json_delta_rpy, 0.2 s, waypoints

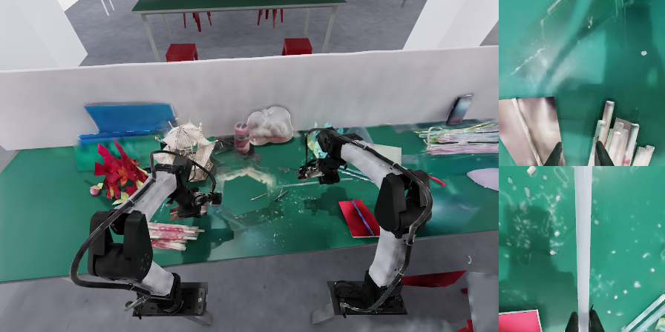R 396 -220 92, 14 2 -99, 98 11 14, 6. L 266 251 86, 1 -22 -98, -100 -6 0, 21. Camera -117 60 825, 63 1 -78, 0 -100 -1

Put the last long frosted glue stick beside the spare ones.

{"right": {"position": {"x": 6.5, "y": -35.3, "z": -10.0}, "rotation": {"roll": -0.1, "pitch": 0.5, "yaw": -5.8}, "grip": 0.02}, "left": {"position": {"x": 15.1, "y": -24.7, "z": -3.9}, "rotation": {"roll": 0.0, "pitch": 0.6, "yaw": 5.7}, "grip": 0.24}}
